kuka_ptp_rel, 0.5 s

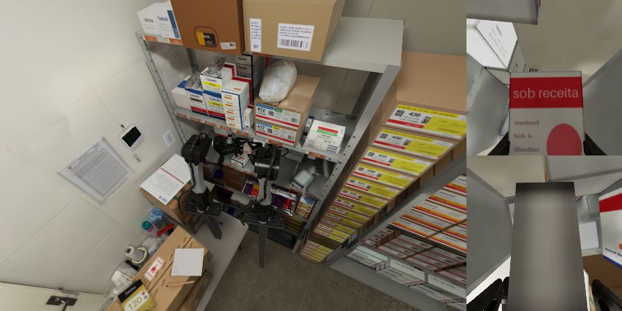R joints -3 98 21 69 -56 91, 341 -40 168, 58 81 -8, -16 2 -99, 89. L joints -10 106 33 65 45 -89, 385 -20 162, 57 -82 -11, 14 -3 99, 55. Camera -394 -204 1078, 58 21 -78, 21 -97 -11

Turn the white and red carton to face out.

R: PTP_REL {A1 -5.61, A2 -3.79, A3 -2.90, A4 -3.04, A5 -6.61, A6 -2.37}
R: GRIP(89.5)
L: GRIP(50.7)
